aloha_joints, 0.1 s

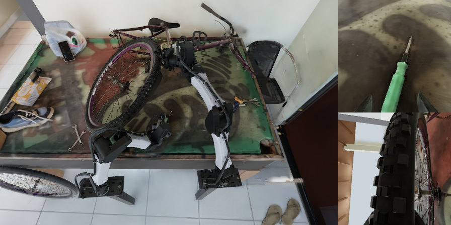R joints 19 126 130 -15 -35 78, 555 -14 390, 57 81 -14, 1 -18 -98, 39. L joints -55 116 54 21 -33 -25, 342 -20 41, 81 -20 -54, -25 -97 -2, 52. Camera -171 -30 978, 54 -3 -84, -7 -100 -1
[-0.967, 2.031, 0.942, 0.362, -0.580, -0.433, 0.57, 0.336, 2.192, 2.263, -0.258, -0.607, 1.358, 0.43]

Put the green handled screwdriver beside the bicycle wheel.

[-0.967, 2.031, 0.942, 0.362, -0.580, -0.433, 0.56, 0.335, 2.185, 2.248, -0.248, -0.581, 1.350, 0.24]
